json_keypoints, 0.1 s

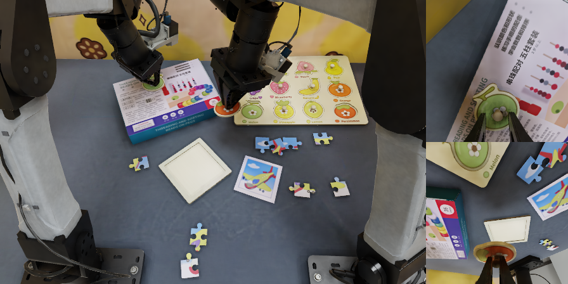R 290 -2 121, -17 23 -96, -84 -54 2, 9. L 412 180 58, 18 -14 -97, -63 -78 0, 27. Camera -84 0 564, 54 5 -84, 4 -100 -3
{"right": {"points": [310.9, -29.1, 235.7, 302.8, 6.3, 120.4, 278.1, -9.6, 121.0]}, "left": {"points": [390.5, 197.4, 174.3, 397.2, 161.9, 57.5, 426.6, 198.1, 57.5]}}

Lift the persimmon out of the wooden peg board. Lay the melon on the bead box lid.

{"right": {"points": [311.3, -28.1, 236.2, 301.3, 6.5, 121.1, 280.7, -6.7, 121.5]}, "left": {"points": [390.6, 197.4, 173.9, 396.5, 161.2, 57.1, 427.0, 198.5, 57.0]}}
